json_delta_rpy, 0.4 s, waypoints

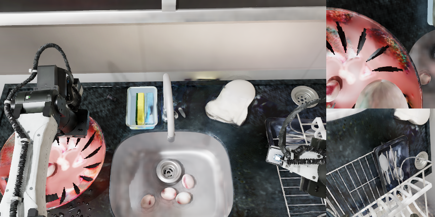R 276 -283 312, 47 -3 -88, 85 -26 46, 56. L 428 249 184, 26 -4 -97, -7 -100 2, 39. Camera 77 19 912, 49 0 -87, -2 -100 -1

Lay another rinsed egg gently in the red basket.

{"right": {"position": {"x": -1.1, "y": 0.3, "z": 1.1}, "rotation": {"roll": 0.0, "pitch": 0.0, "yaw": -0.1}, "grip": 0.60}, "left": {"position": {"x": -9.5, "y": 41.5, "z": -15.0}, "rotation": {"roll": -1.2, "pitch": -0.7, "yaw": -4.7}, "grip": 0.37}}
